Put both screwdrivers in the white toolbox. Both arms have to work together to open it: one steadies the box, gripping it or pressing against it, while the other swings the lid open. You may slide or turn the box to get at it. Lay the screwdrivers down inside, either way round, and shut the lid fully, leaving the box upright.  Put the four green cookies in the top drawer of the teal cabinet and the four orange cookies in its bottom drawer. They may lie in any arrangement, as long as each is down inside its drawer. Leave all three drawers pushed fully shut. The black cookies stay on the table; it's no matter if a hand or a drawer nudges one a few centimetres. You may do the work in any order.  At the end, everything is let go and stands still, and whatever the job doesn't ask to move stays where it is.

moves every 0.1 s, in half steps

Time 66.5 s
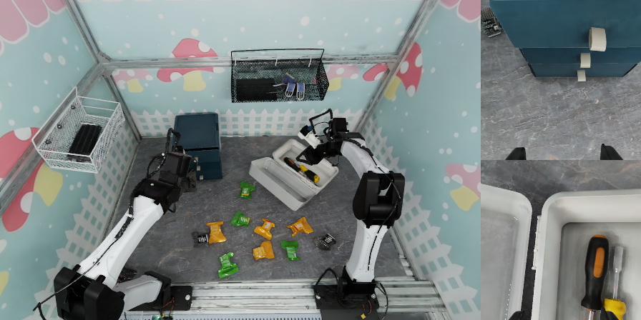C551 R567687402444574537567515572045 L454667367495570571600501507048

R551430384569470461500 L551444592539494502500
R555422385581466456500 L527456561529494503500
R557416386586464452500 L509468537521494500500
R547428383587462450500 L500480519512494502500
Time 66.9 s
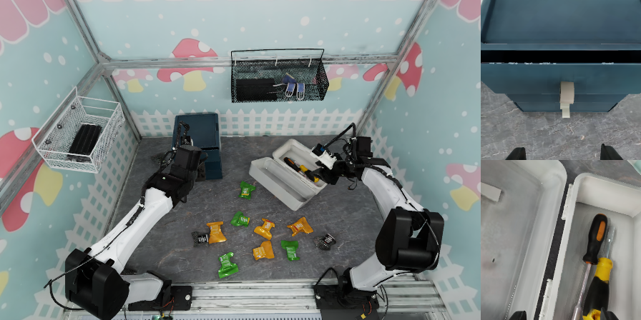C551 R574679382448569550558485580045 L459663376494562578600500507048

R535442377585460451500 L498486512508496500500
R506472376580458454500 L499490510506496502500
R486494378576460457500 L501492509506498502500
R456528394567462460500 L501494509
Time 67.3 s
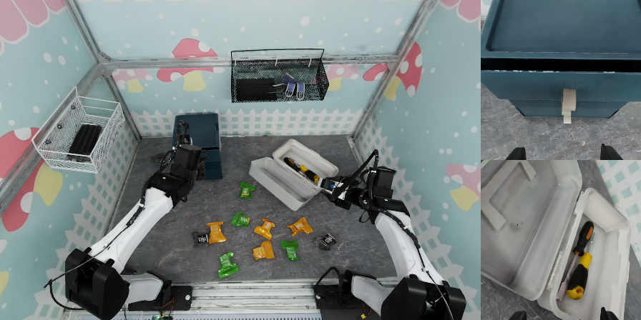C551 R577675357451555568534441573045 L459661377492559580600501509048

R440548410559468466500 L503496505
R440552439549476471500
R446546458541484477500
R478518489531496482500
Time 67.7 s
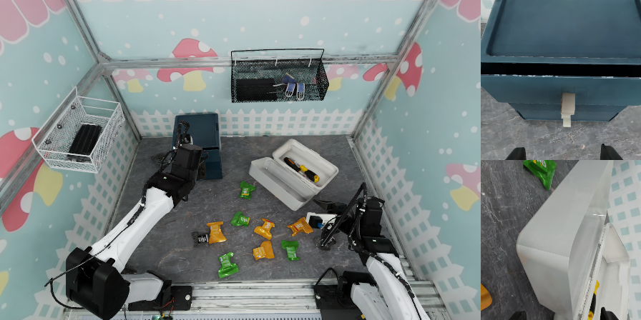C551 R566685343445546570515423562045 L459661377492559581600501509048

R500498508521504488500
R511488518513508492500
R510492514509508492500
R512494510506508494500
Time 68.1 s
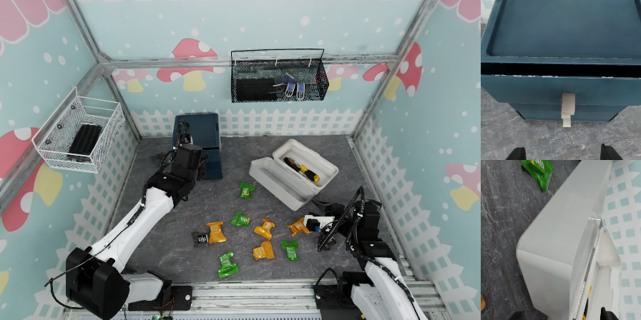C551 R565685344446544572514420558045 L459661377492559581600501509048

R510496507506508495500
R506496506506504495500
R503498503
hold
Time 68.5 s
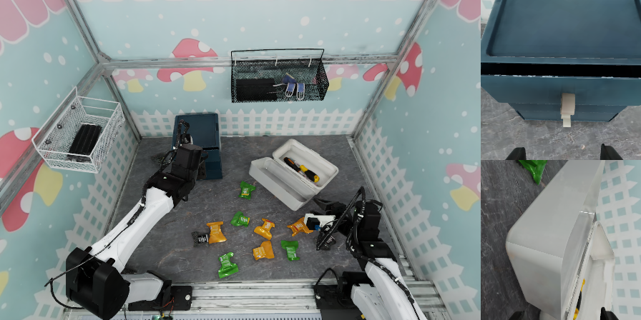C551 R567684345449543575514418556045 L459661377492559581600501509048

hold
R499504497
hold
hold
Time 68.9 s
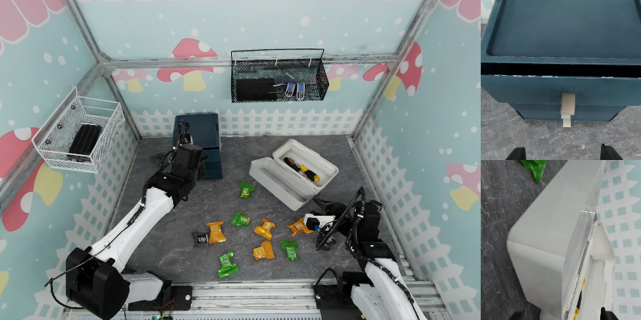C551 R567684345450543575513418556045 L459661377492559581600501509048

hold
hold
R498500499499500502540
R498500499499500502540
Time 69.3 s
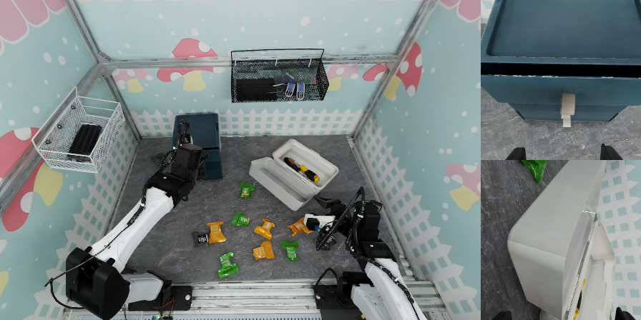C551 R567685345450543575513418556074 L459661377492559581600501509048

R498500499499500502526
R500498500499500502506
hold
hold
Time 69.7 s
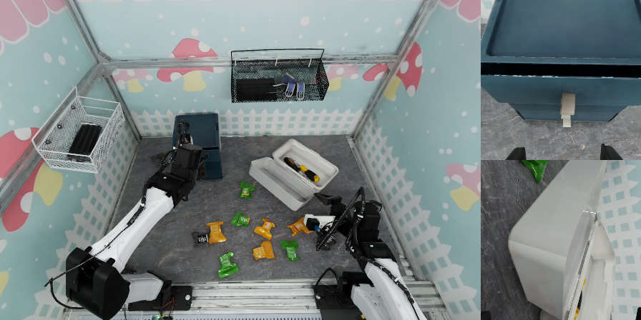C551 R567685345449543575513418556089 L459661377492559581600501509048

hold
hold
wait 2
R486512512
R473528525
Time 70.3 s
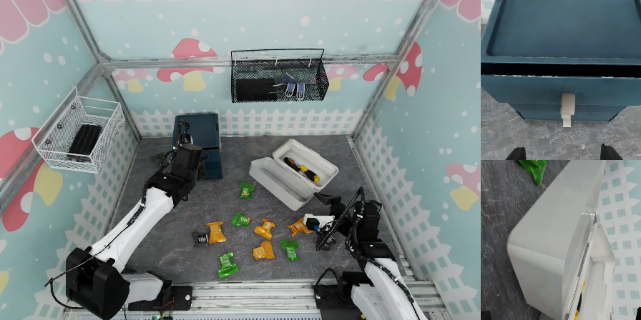C551 R565685346448542574513418556089 L459661377492559581600501509048

R463546537
R468552549501506498500
R474540557507510498500
R476526562513512498500
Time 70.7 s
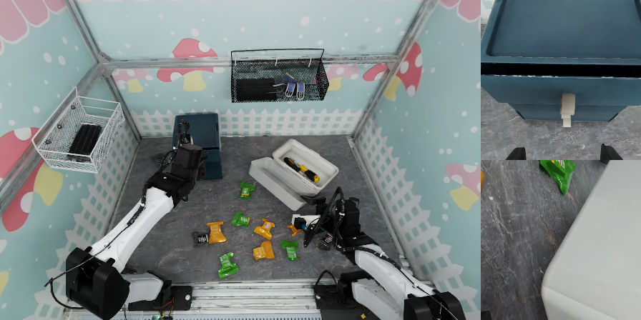C551 R557698350446549568511423563089 L459661377492559581600501509048

R479512560515512498500
R481500561519512500500
R491480556514514509500
R497466549511518518500
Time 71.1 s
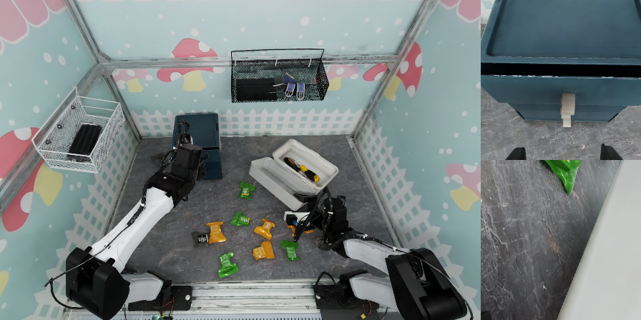C551 R554702355447548570513423562089 L459661377492559581600501509048

R513428546503526545500
R524406543495532568500
R538390546484536591500
R546378548477536606500
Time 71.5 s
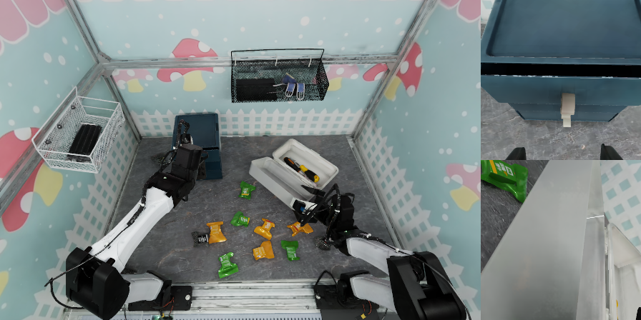C551 R558693360446536576546436562090 L459661377492559581600501509048

R552384556466532613500
R561382567464530614500
R570394577460528613500
R576418578453524611500
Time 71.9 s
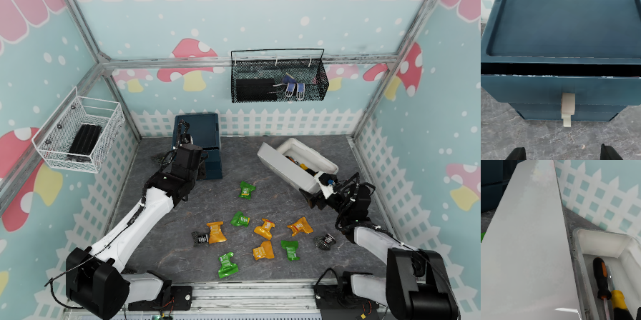C551 R568679370444521580579485560090 L459661377492559581600501509048

R578448579449518610500
R582466580447516609500
R582490580445514607500
R580504578442514603500
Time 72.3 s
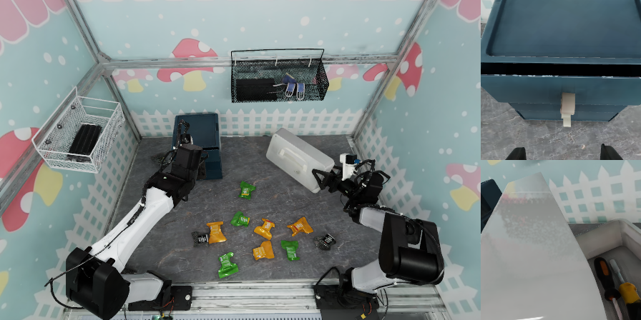C551 R582677383443514581577544546090 L459661377492559581600501509048

R574520572442512599500
R568530565443512595500
R553534552451510583500
R543534543456508572500
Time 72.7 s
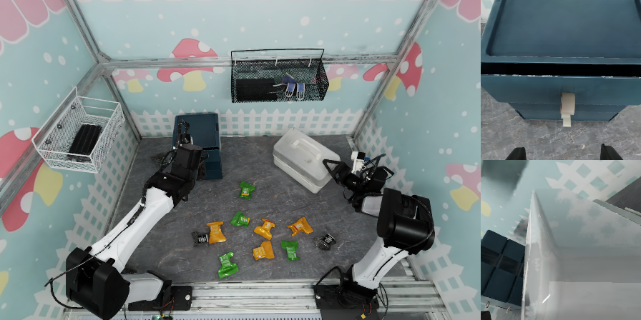C551 R592686392443514581548586519090 L459661377492559581600501509048

R532526533467506559500
R526514531476506549500
R532510512485504535500
R540516494488504526500
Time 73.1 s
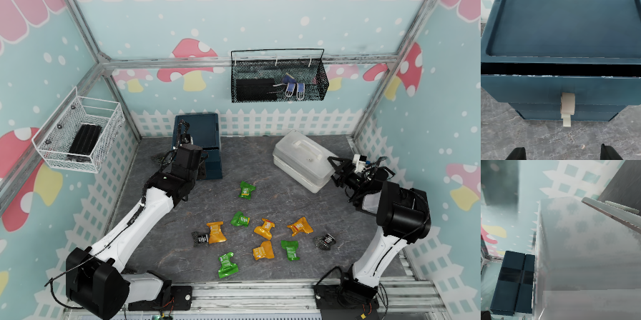C551 R596689395442510581525597507090 L459661377492559581600501509048

R550512468491504514500
R558504449494504506500
R543482442
R526462443
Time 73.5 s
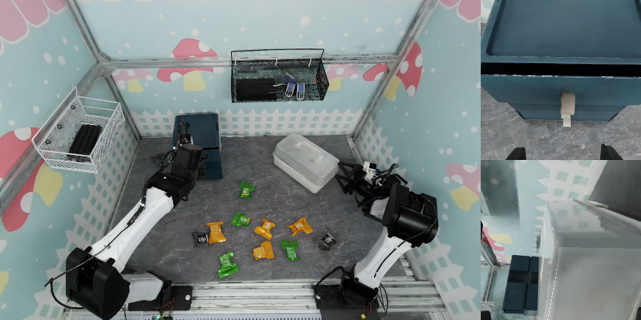C551 R604689388443510582518598500090 L459661377492559581600501509048

R507460464504498495500
R500474481506498494500
R500498494
R503508497
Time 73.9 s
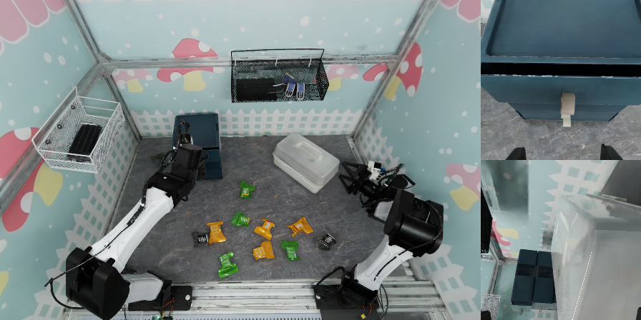C551 R604684385442509581519598503090 L459661377492559581600501509048

R505506497
R504506499
R504504499
R506502500
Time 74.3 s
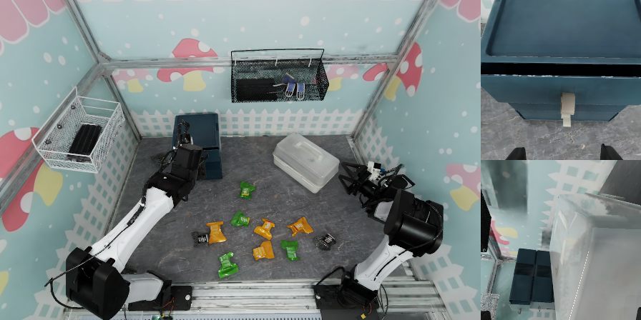C551 R604685385442509581520598503090 L459661377492559581600501509048

R506502500
R504500501
hold
hold
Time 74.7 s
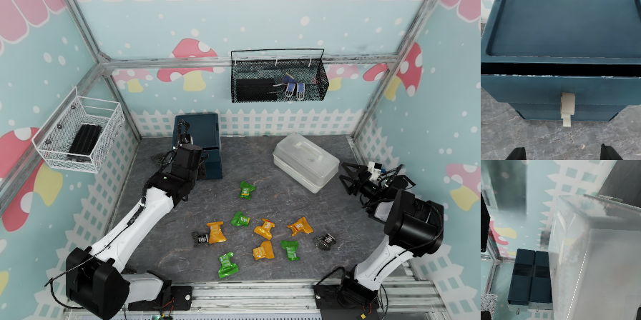C551 R604685384442509581521598503090 L459661377492559581600501509048

hold
L502524521500500500493
L501546542500502500493
L502560561
L500566567
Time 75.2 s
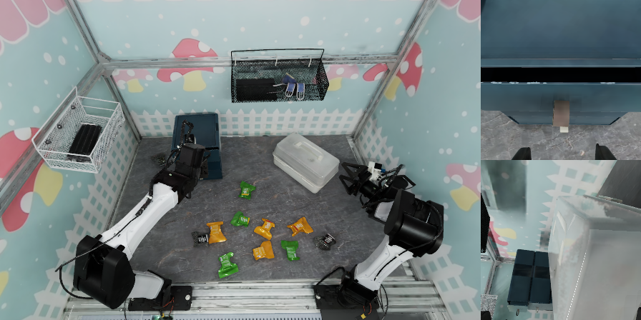C551 R604685385443509581521598503090 L460668383492560579600502508041

L495554563
L496540560507500498500
L494522540508500496500
L495508523508500496500
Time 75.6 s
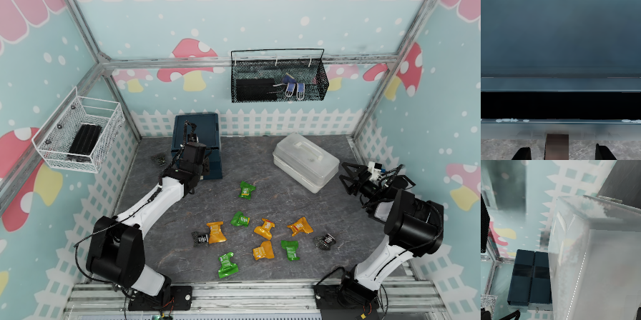C551 R604685385443509581521598503090 L460674390493561579600502508041

L494498511507500498500
L494500506
L492504504
L493504502
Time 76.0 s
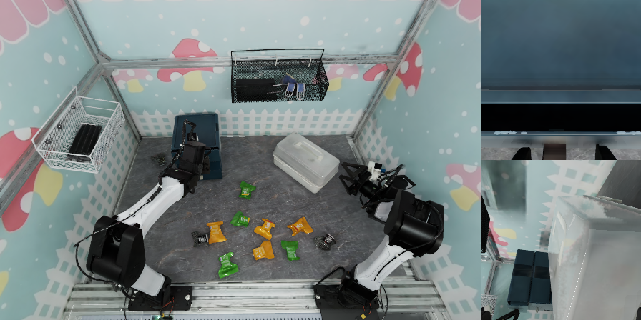C551 R604685385443509581521598503090 L460674391494559580600501507041

L494506500
L496506499
hold
hold
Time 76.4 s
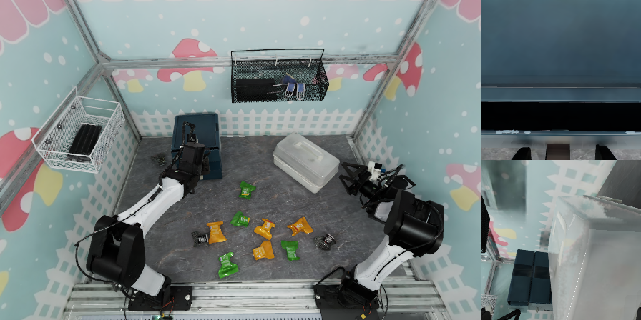C551 R604685385443509581521598503090 L460675391493559581600501508041

hold
L498500499500500500469
L498500499498500499469
L498498499500500500484
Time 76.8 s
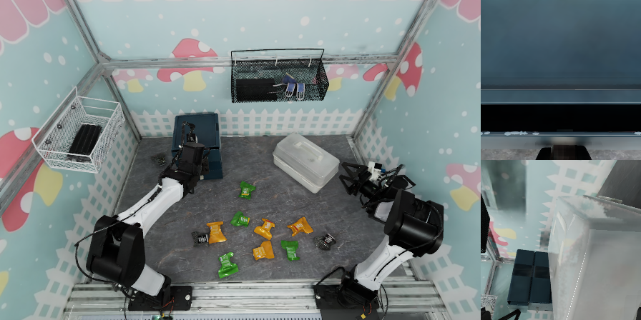C551 R604685385443509581521598503090 L459675392493559581600501508015

L503500499499500497495
L503500499499500497495
L503500499499500497495
L503500499498500499504
hold
L504500466
L506500435
L505502399
L506502380
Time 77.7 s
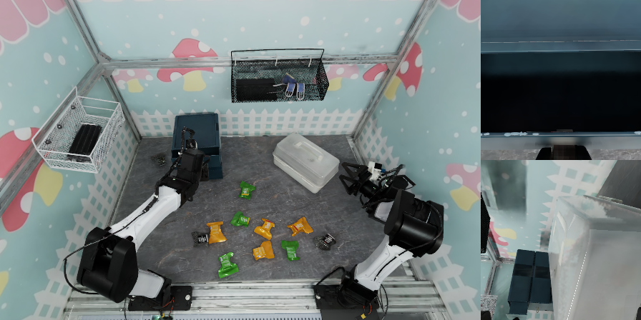C551 R604685385443509581521598503090 L460675382494559581600501507015

L508502375
L508502375
L506502387
L502502400
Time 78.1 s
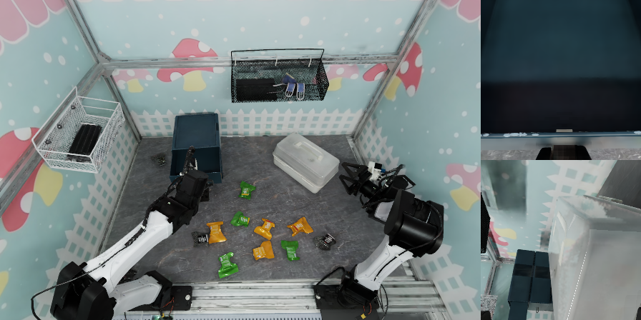C551 R604685385443509581521598503090 L462674363494559581600501506015

L500502439
L497500470
L497500491
L495500494
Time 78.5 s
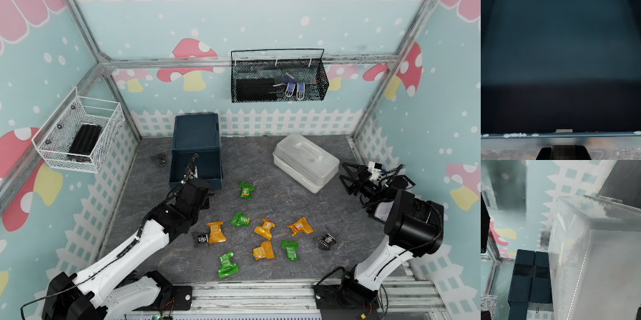C551 R604685385443509581521598503090 L463674358494559580600501506015

L495500496
L495500496
L495500496
L495500496
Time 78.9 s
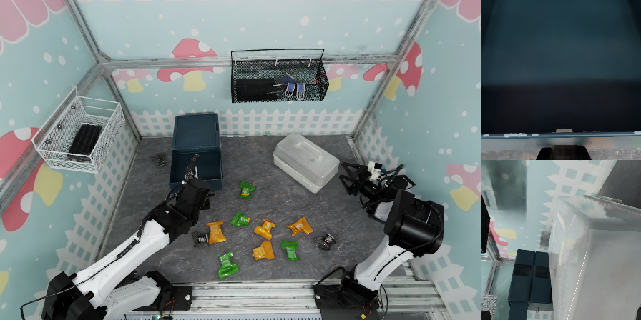C551 R604685385443509581521598503090 L463674357494559580600501507015

L494500498
L494500500
L494500500
L496500501
L496500501
L496500501
L496500501
L497500501502498501536
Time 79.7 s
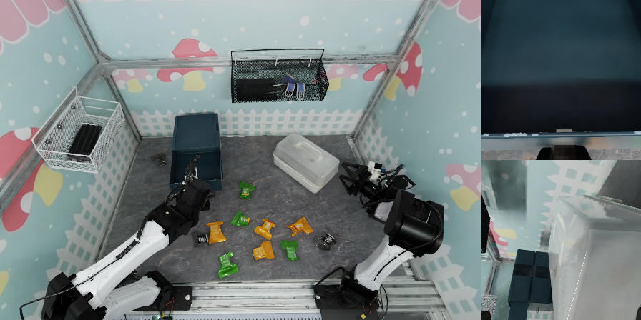C551 R604685385443509581521598503090 L462674357493559581600501508022

L497500501502498501536
L501500503500502500522
L506496502
L508496502500506500500
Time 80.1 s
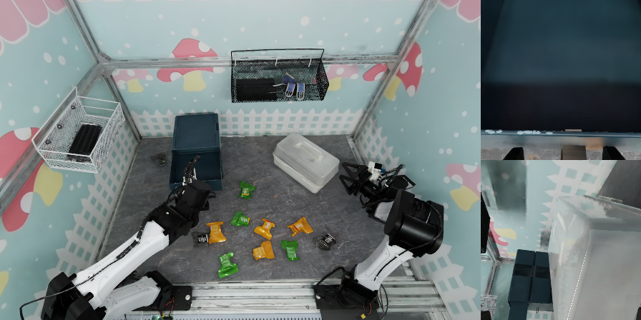C551 R604685385443509581521598503090 L461675356491558581599501510050

L508496502500506500500
L512480483
L514462462
L528464450494504498500
L536472451490500499500
L560506450479496502500
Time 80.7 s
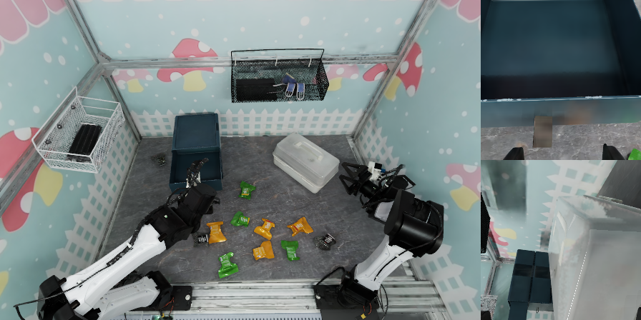C551 R604685385443509581521598503090 L468669350498559581600498504050

L579538447469494505500
L605556441461492504500
L613564435459490504500
L618558430458486501500
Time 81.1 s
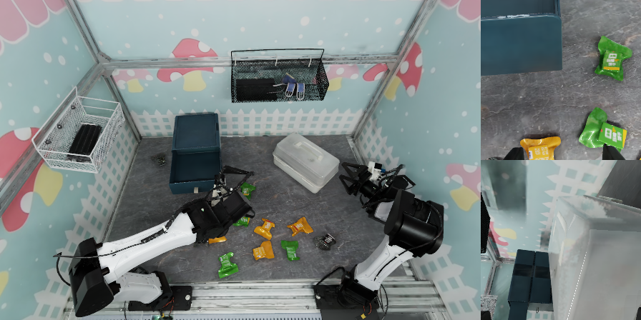C551 R604685385443509581521598503090 L489676342498573569600501501050

L621558427456488499500
L623562423452488500500
L621564421451490501500
L622566419449492503500
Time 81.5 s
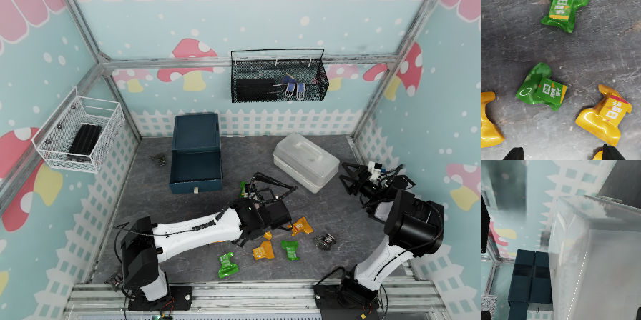C551 R604685385443509581521598503090 L513684333500585553600498503050

L623568415448494505500
L621568414448494505500
L618570411448496507500
L600564416451496510500
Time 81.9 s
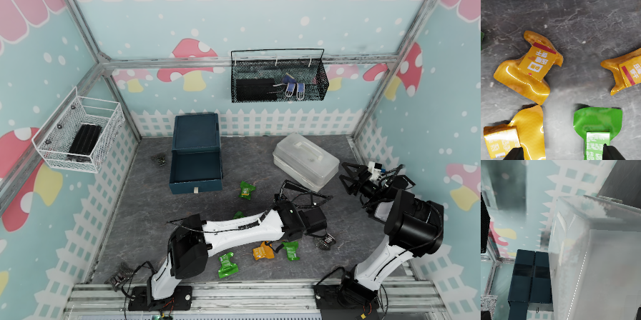C551 R604685385443509581521598503090 L538693324504594533600494504050

L583560421454496513500
L550550434464498516500
L526542443469498518500
L493532456477498520500
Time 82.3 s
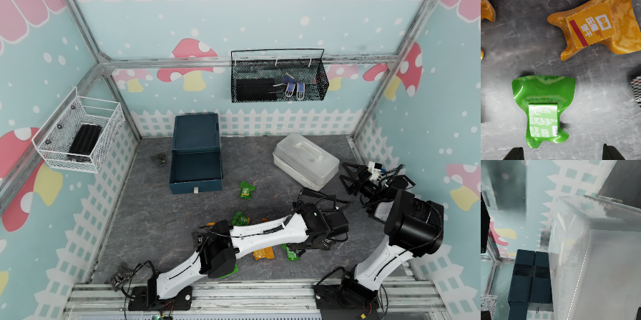C551 R604685385443509581521598503090 L553698317506598519600493505050

L479524466484498518500
L470522474488498517500
L474520477493498517500
L475520480493498517500
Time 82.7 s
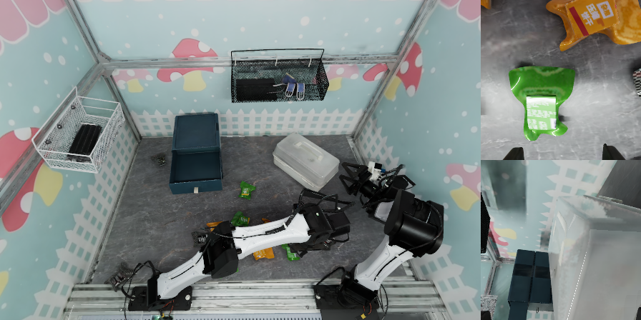C551 R604685385443509581521598503090 L552699316504599516600495505050

L474520481493498517500
L480518485494500513500
L488516490497500510500
L495508494
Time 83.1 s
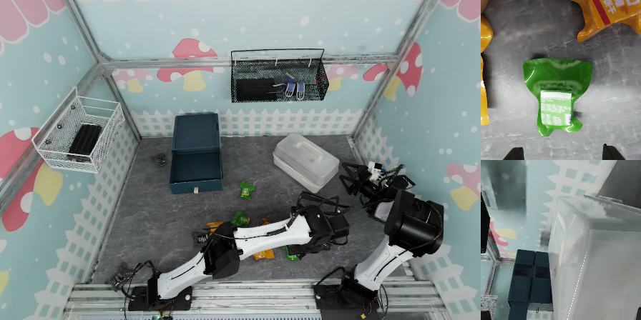C551 R604685385443509581521598503090 L550701314499599514600500506050

L497506497
hold
L501496503
L501496503
L501496503
L501496503
L501496503
L501496503
L501496503
L501496503
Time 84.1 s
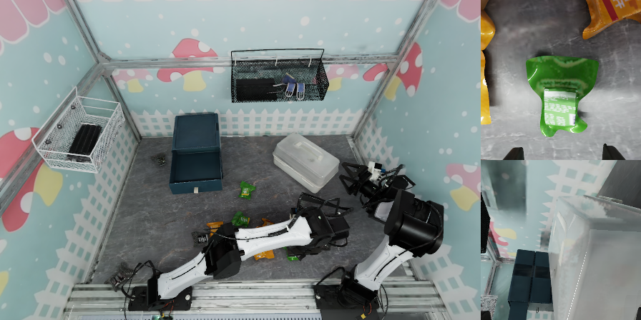C551 R604685385443509581521598503090 L549702313497599513600502506050

L499520504501500498513
L496544505501500498513
L496566507501500498507
L505562510502500492500
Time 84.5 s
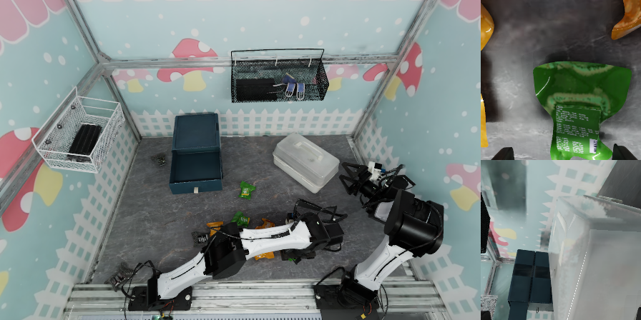C551 R604685385443509581521598503090 L546713312491599512600508506063

L517546514504502487500
L522534515505502485500
L522510515505502485500
L519500514504500487500
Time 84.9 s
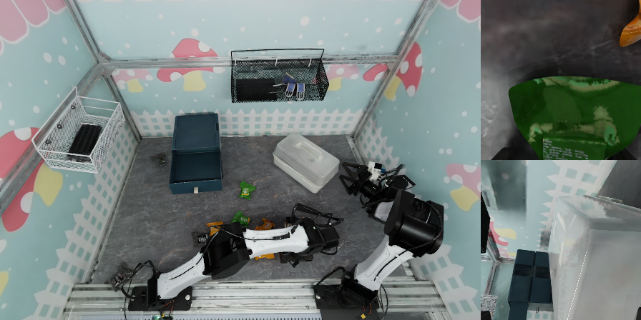C551 R604685385443509581521598503090 L547719313495599513600504506063

L511498512502502492500
L505498510
L501498509
L498496508
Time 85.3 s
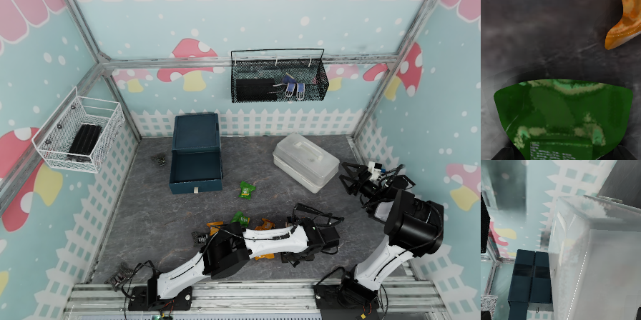C551 R604685385443509581521598503090 L549719313497599513600502506063

L498496508
L498496508
L496496505
L497496501
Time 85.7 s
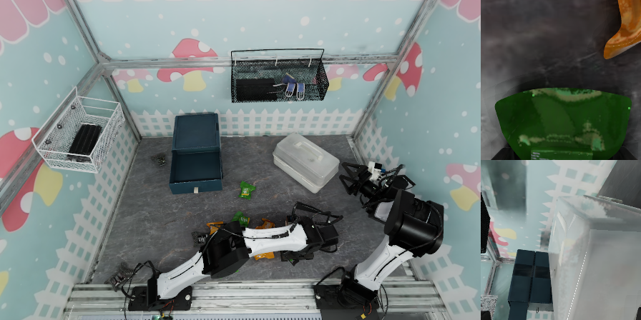C551 R604685385443509581521598503090 L548719314498599513600501505063

L499496497
L499496497
L499496497
L498496499
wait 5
